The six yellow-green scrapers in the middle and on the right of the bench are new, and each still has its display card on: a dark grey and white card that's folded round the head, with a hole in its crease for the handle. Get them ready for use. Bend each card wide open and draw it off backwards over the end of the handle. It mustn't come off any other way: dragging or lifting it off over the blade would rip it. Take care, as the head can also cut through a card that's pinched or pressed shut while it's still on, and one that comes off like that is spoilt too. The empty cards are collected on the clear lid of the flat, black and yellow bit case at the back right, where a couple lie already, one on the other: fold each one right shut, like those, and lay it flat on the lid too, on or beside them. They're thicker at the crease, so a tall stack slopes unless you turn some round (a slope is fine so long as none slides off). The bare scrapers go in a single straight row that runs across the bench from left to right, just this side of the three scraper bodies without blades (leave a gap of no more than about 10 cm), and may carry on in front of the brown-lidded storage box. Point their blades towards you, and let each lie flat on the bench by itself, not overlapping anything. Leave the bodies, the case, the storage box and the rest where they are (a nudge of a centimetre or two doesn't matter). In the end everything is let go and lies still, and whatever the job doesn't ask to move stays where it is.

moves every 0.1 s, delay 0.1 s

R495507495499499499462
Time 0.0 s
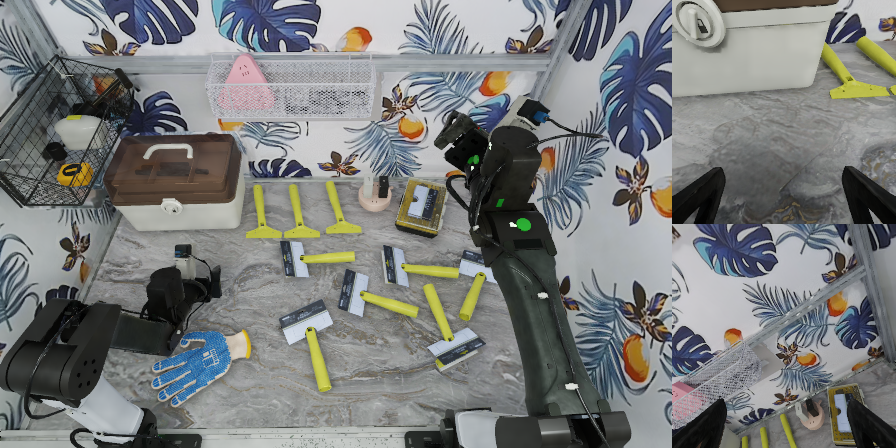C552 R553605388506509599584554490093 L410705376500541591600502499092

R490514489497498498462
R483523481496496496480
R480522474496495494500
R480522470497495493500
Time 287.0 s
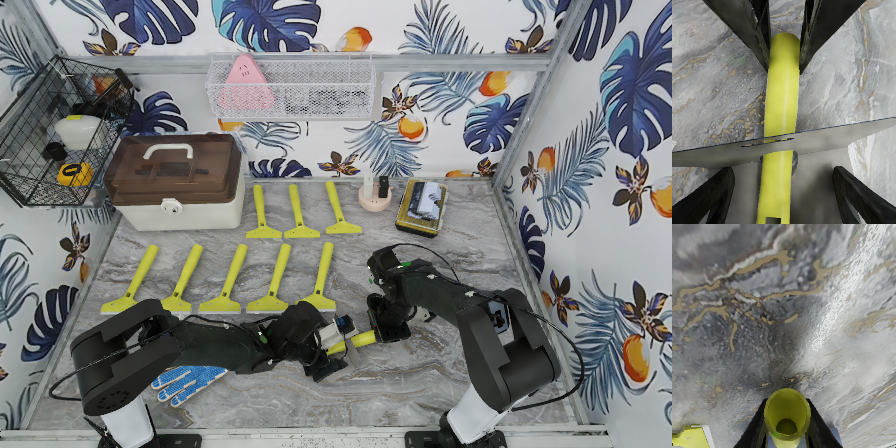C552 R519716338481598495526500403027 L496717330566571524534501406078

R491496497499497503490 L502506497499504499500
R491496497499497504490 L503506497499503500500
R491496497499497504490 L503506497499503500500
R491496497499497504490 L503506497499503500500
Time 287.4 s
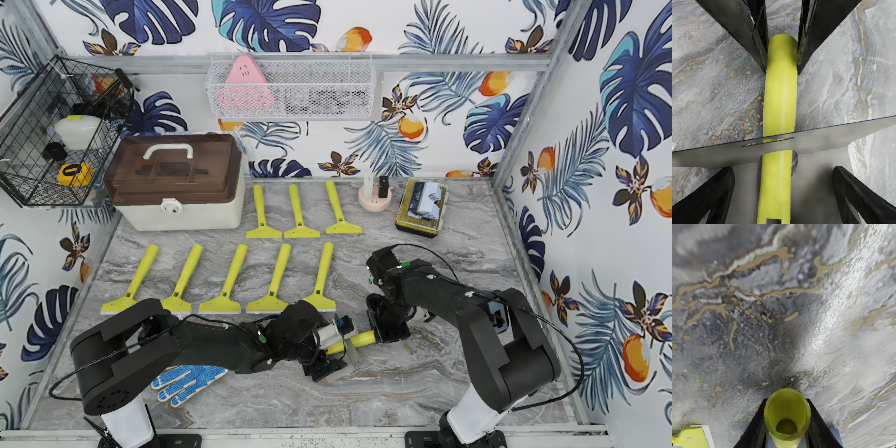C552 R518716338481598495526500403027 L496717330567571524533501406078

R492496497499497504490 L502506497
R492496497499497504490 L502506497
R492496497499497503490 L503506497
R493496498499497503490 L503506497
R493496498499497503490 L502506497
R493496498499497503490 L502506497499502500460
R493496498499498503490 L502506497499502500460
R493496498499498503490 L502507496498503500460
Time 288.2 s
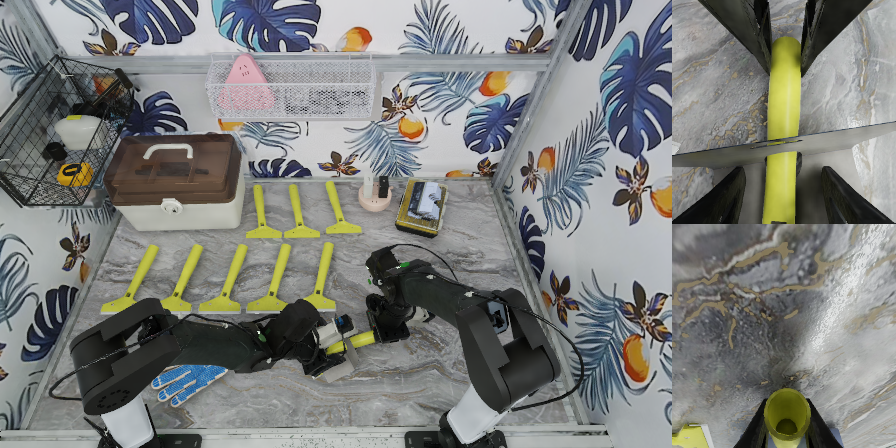C552 R518716337481598495527500404027 L496717330567570525533501406050

R495497499499499503490 L502507496498503500461
R496497500499499503490 L502507496498503500470
R496497500499499503490 L502507497498502500477
R496497500499499503490 L502507496498502500477
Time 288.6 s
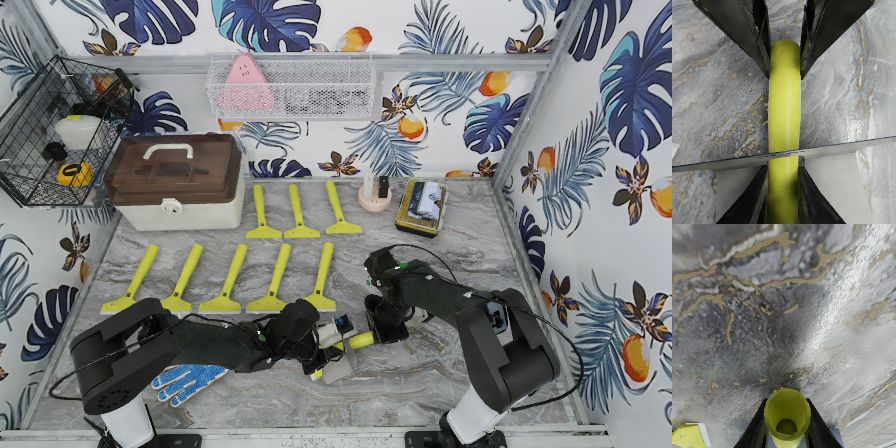C552 R518716337481598494528500404027 L496717330567570524532501405023

R496497500 L502507496498502500477
R496497500 L502507496
R496497500 L502507497
R496496500 L502507497
R496496500 L502506497
R496496500 L502506497
R496497500 L502506497
R496496500 L502506497
R496497500 L501506497
R496497500 L501506497
R496497500 L501506497
R496497500 L501506497
R496497500 L501506497
R496497500 L501506497
R496497500 L501507497
R495497500 L501507497
R495497500 L500506497
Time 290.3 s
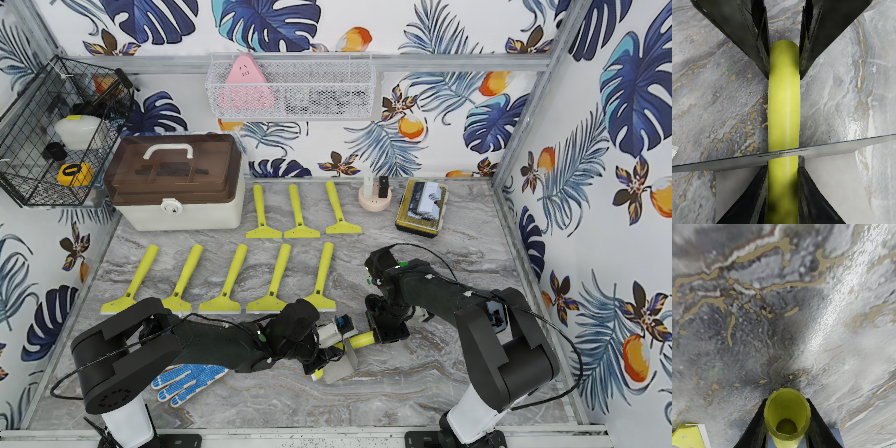C552 R518716337481598494528499404027 L497717330568570524532501405023

R495497499 L500507497
R494497499 L499507497
R494497499500500503524 L499507497
R494497499500500503524 L499507497
R495497500500500503522 L499507497
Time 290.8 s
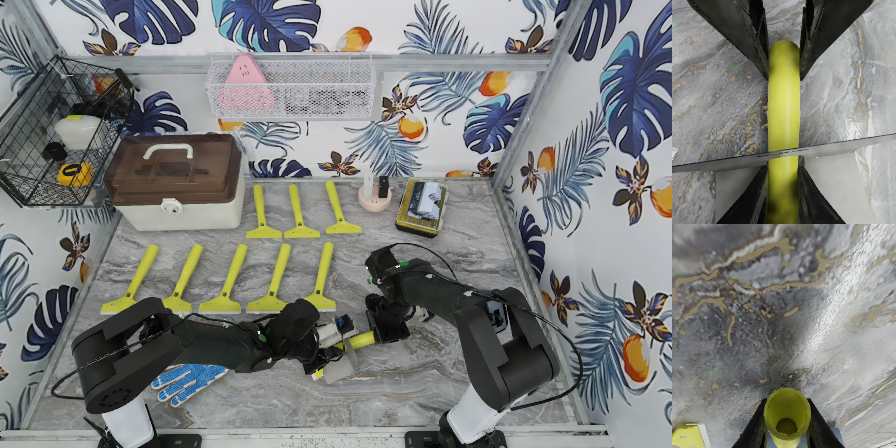C552 R517716337478597493528499404039 L497716330568569523531501405023

R504501501502500497500 L498507497498500502490
R508503502502501494500 L497507497498500502490
R510504503503501493500 L497507497498500503490
R511504503503501493500 L497507497498500503490
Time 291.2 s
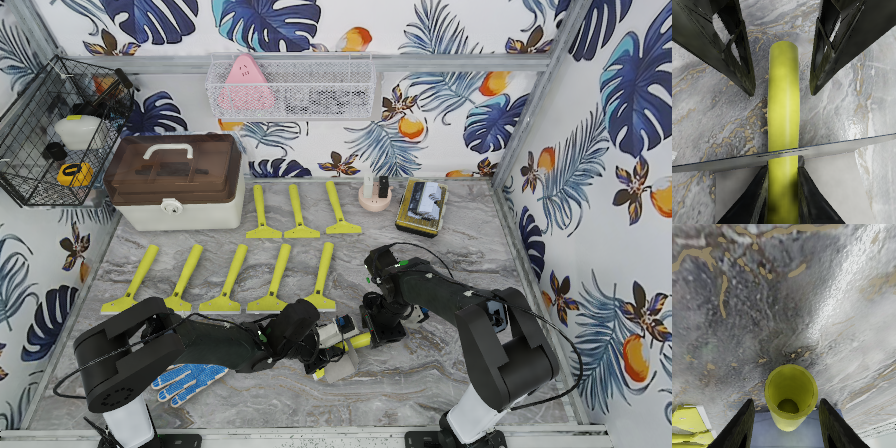C552 R514714336473596491529499404050 L498716330569569523531501405023

R512504503503501492500 L497506497498500503490
R514503504503500492500 L497507497498500503490
R516501504504500492500 L497507497498500503490
R526492507506498491500 L497503497498500503490
R537484509508496489500 L497500497498500503490
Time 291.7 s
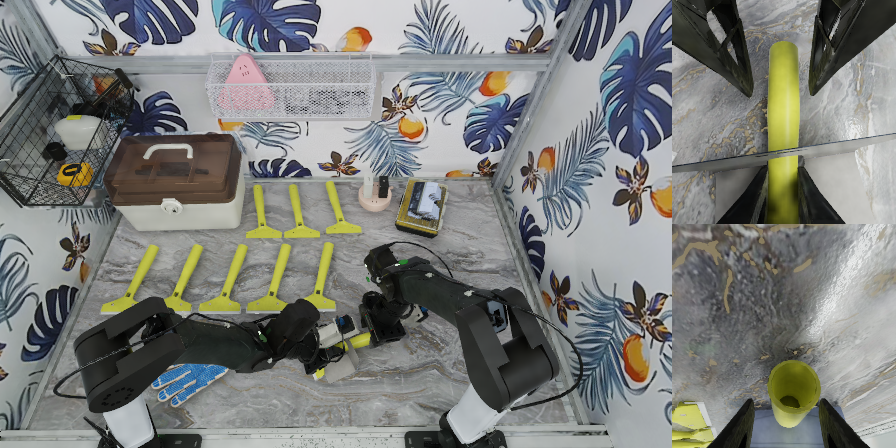C552 R514714336472596490530499405050 L498717330569569523531502405023

R546473513510493488500 L497489497498500503490
R551468514512491487500 L497477497498500503490
R552469511512489485500 L496460498498499502490
R552472506511487484500 L496444500
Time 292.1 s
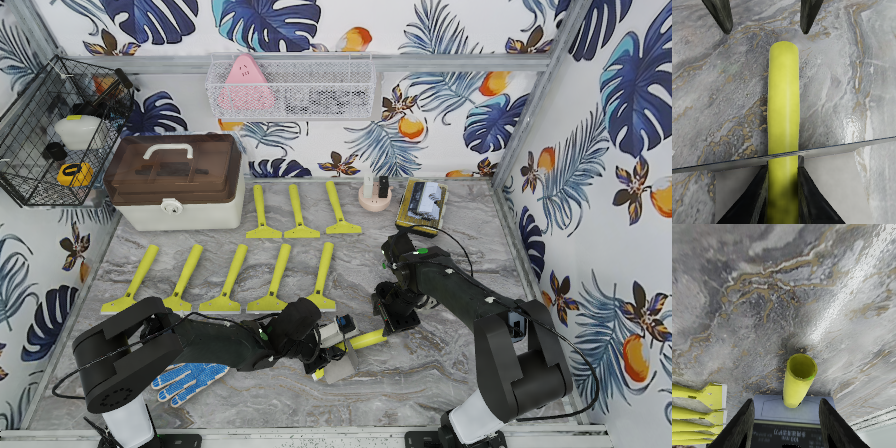C552 R521705341473596497535507407050 L497716330567571521530500405023

R542478499512485482500 L494436510501494498490
R533482496513484482500 L489438517502489497490
R525489495512487483500 L486455516501488499490
R520490494513486482500 L477469525501482500490
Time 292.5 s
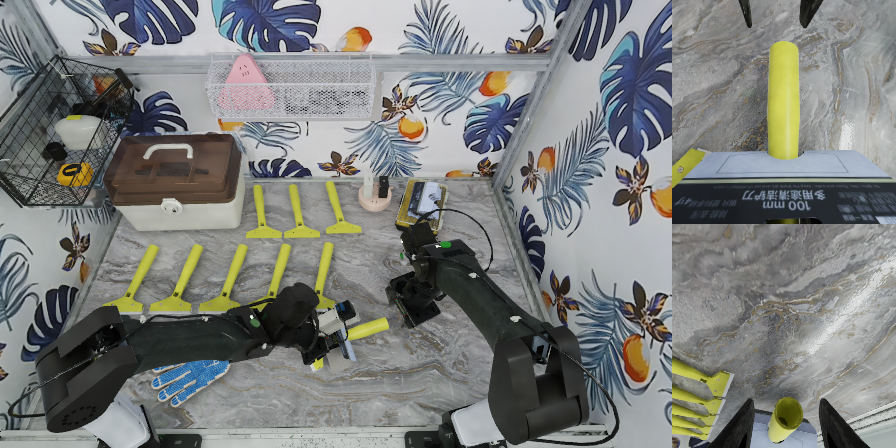C552 R529696342477597505548516413050 L497701331568570523532499405023

R518492494514485481500 L472475533502477500490
R518496494512489482500 L476476531503480499490
R520496495513489482500 L475471534504478498490
R520496496514489482500 L473469536504476498490
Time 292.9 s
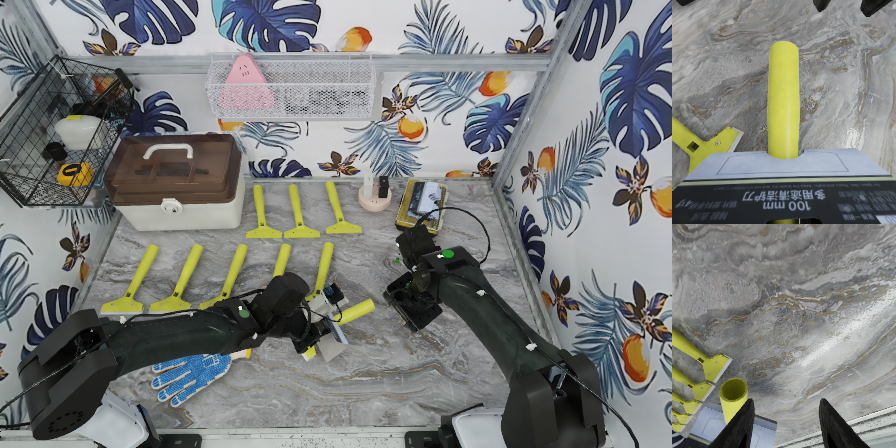C552 R528692340482597514562522425050 L490698337562572531547498412023

R520498497513491483500 L476470533505478498490
R519494498515490483500 L476464535505478497490
R519492498517488482500 L476459536506477496490
R517490498519485481500 L480460531506481496490
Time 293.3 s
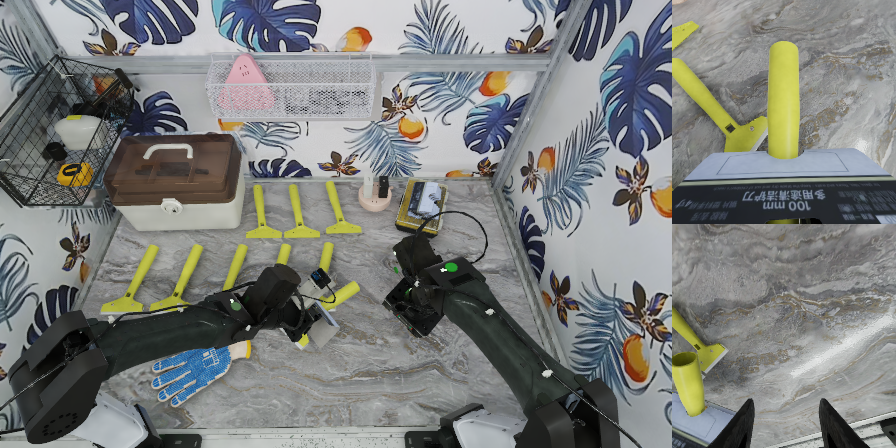C552 R528689336485596522573525437050 L484696344555573541561498421023

R517488499521485481500 L485464524506485497490
R517487501522485481500 L490471514506490498490
R517487502523485481500 L493476510505493498490
R516486504524486481500 L494476508505494498490
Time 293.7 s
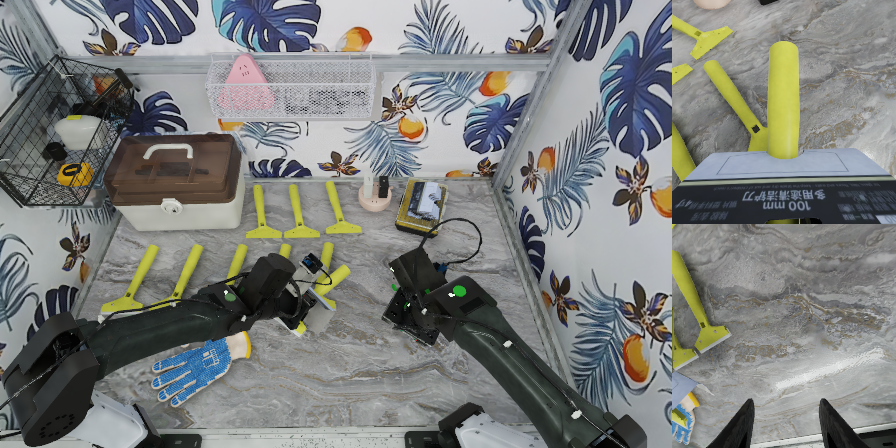C552 R527684332486593534586528458050 L481692349551572547569498428023

R515485505524486481500 L495476508506495497490
R511486508524486482500 L495475509506495497490
R508488511525487483500 L495475509506495497490
R502491515525487483500 L495475509506495497490
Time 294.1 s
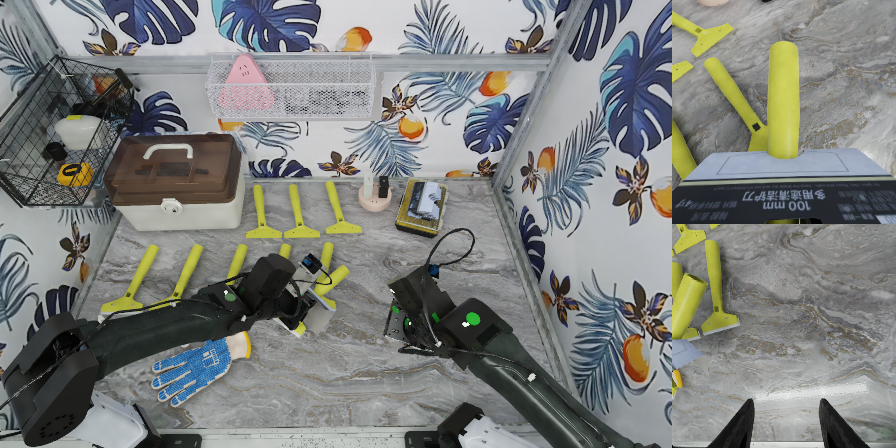C552 R526680329485587547595525484050 L481693349551572547569498428023

R497492518526488484500 L495475509506495497490
R492491521527488486500 L495475509506495497490
R491490522528488487500 L495475509506495497490
R490487523528489488500 L496477508505495497490
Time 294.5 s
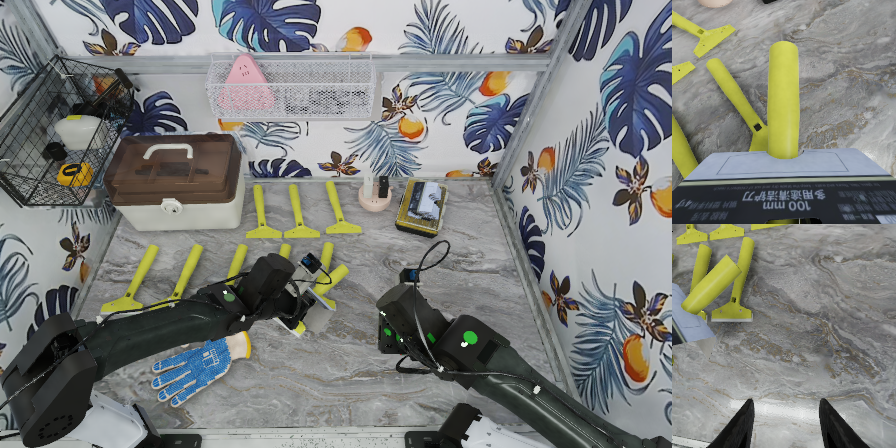C552 R521680328481581556598516510050 L480691349550572548570499429023

R488485523529489489500 L498484507504497498490
R487485523529489490500 L499494504
R487485522529489491500
R486483522529489492500
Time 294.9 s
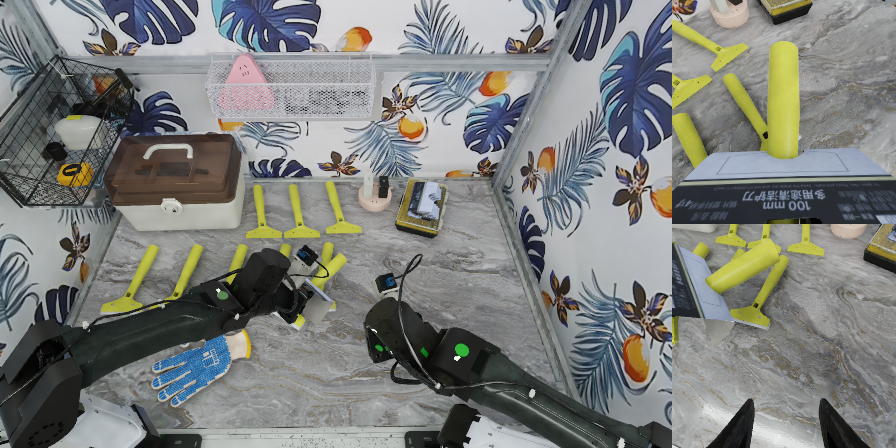C552 R514679329473571565593502536050 L480686351551568553572500431023

R485482521529488493500
R484481521528488493500
R483481520528488493500
R482480519528488494500
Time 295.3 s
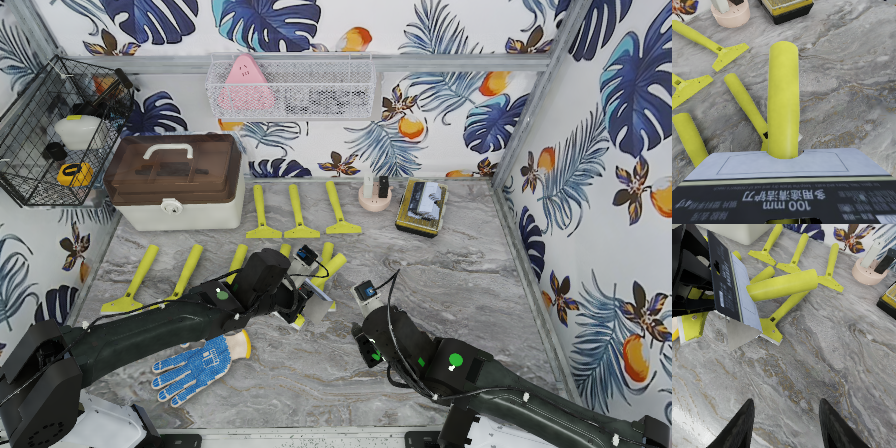C552 R507678331463560571583487554050 L479686351551568553572500431023

R481481517527487494500
R480482516526486495500
R480482515525487496500
R486484514520492498500
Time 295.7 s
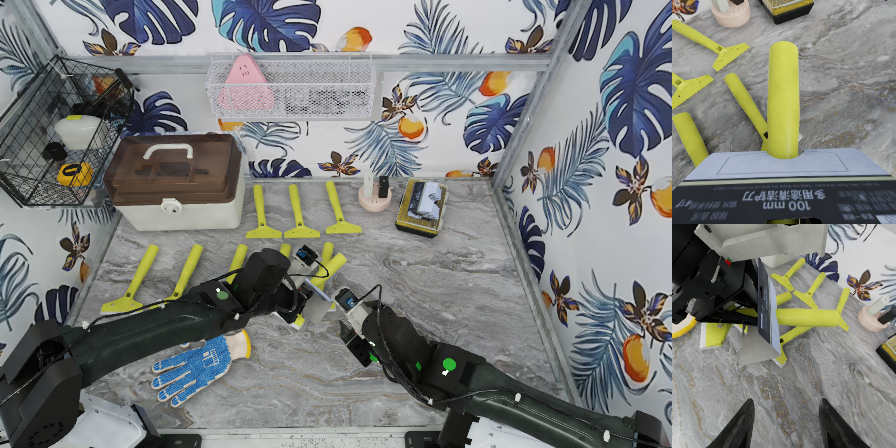C552 R501676332454551572571472565050 L479686351550568553572500431023

R490486515517496499500
R492488516514499501500
R495491517513501501500
R497493517511502502500
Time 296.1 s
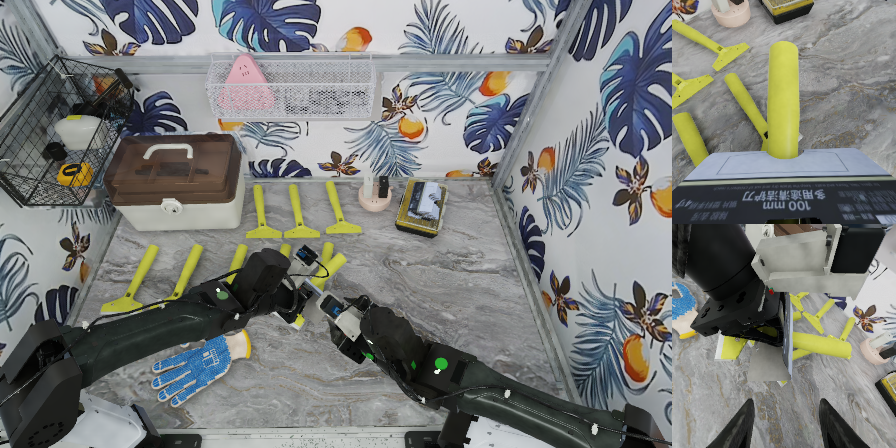C552 R495675333445546570560462571050 L479686351550568553572500431023

R501492515510504503500
R502492515508505504500
R503494516507507504500
R503496518506508504500
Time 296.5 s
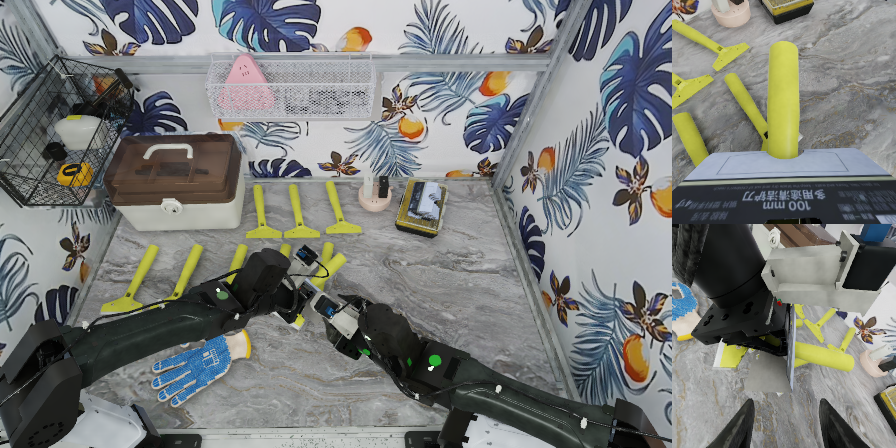C552 R493675335443543570556459572050 L479686351550568553572500431023

R505496516506508504500
R507493514506508504500
R508491512507508505500
R508492511506509504500
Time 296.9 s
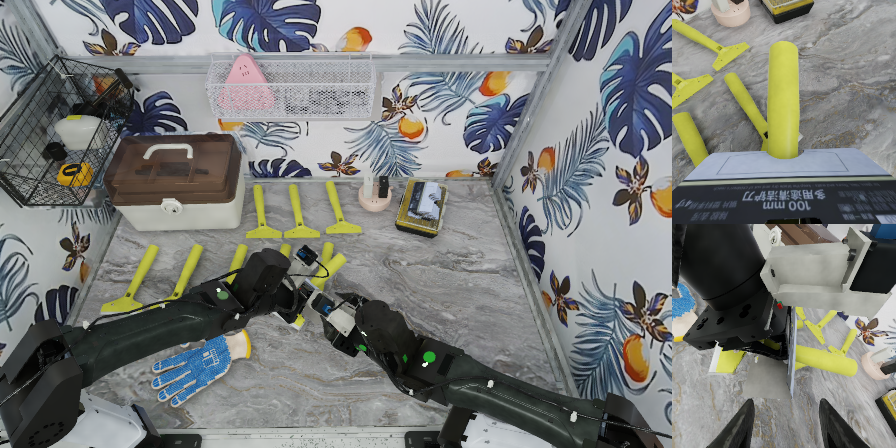C552 R492676336443544569556458572050 L479686351550568553572500431023

R509493511506509504500
R509494511505509504500
R510494511505509504500
R509494511505509504500
R509494511505509504500
R509494511505509504500
R509494511506509504500
R509494511506509504500
R509494511505509504500
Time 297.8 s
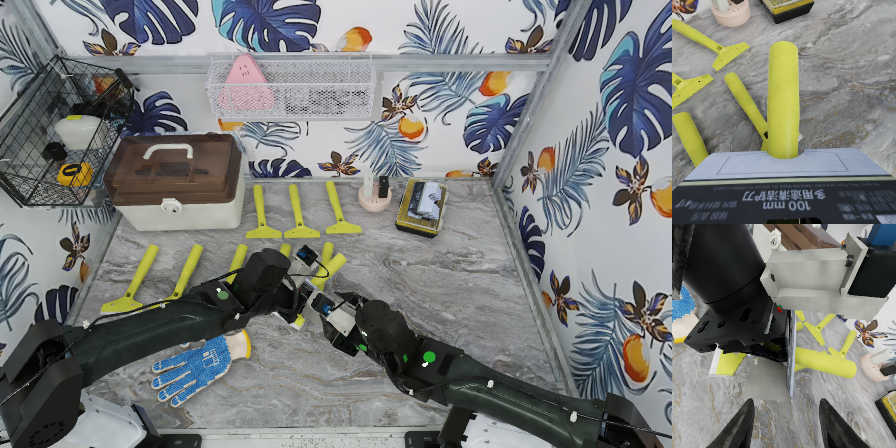C552 R491676336442543570556458572050 L479686351550568553572500431023

R510495511505509503500
R510495511505509503500
R510495510505509503500
R510495510505509503500
R510495511505509503500
R510495511505509503500
R510495511505509504500
R509495510505509504500
R509495510505509504500
R510495510505509503500
R510495511505509503500
R510495511505509503500
R510495511505509503500
R508497513505509503500
R507498515505509504500
R503502520504509503500
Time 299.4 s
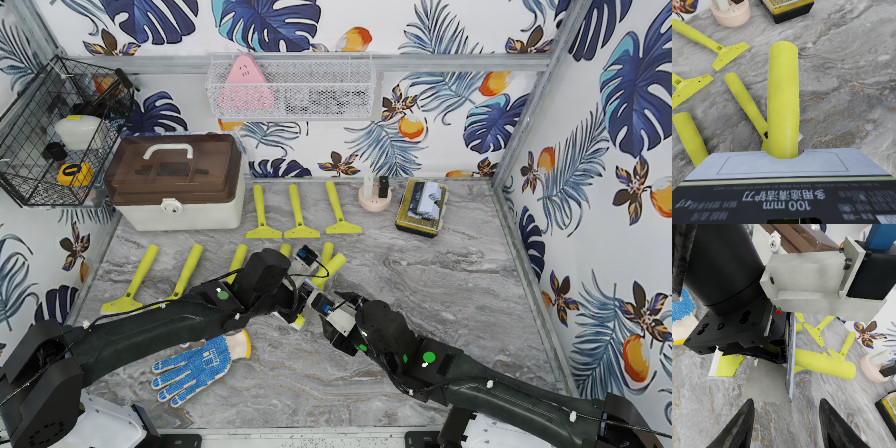C552 R491676337442542570556458572050 L479686351550568553572500431023

R501503522504509503500
R500501520505508503500
R500497518506507504500
R500493518506506505500
